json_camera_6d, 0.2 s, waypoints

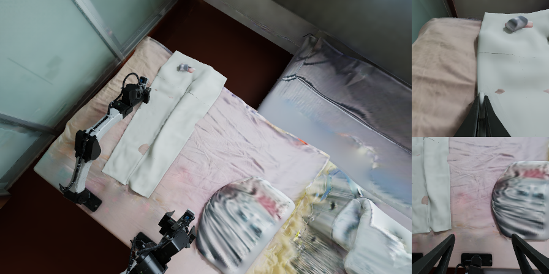R -93 335 839, 27 -24 93, 81 58 -9, 94. L -337 -282 1239, 37 -57 73, 88 46 -8, 9. Camera 1194, -1 -17 -99
{"right": {"position": [-0.093, 0.335, 0.839], "rotation": [0.523, -0.777, -0.351, 0.807, 0.583, -0.089], "gripper": 0.094}, "left": {"position": [-0.337, -0.282, 1.239], "rotation": [0.290, -0.678, -0.675, 0.883, 0.462, -0.084], "gripper": 0.009}}

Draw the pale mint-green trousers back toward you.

{"right": {"position": [-0.093, 0.335, 0.839], "rotation": [0.523, -0.777, -0.351, 0.807, 0.583, -0.088], "gripper": 0.094}, "left": {"position": [-0.335, -0.280, 1.240], "rotation": [0.294, -0.680, -0.671, 0.875, 0.474, -0.097], "gripper": 0.000}}
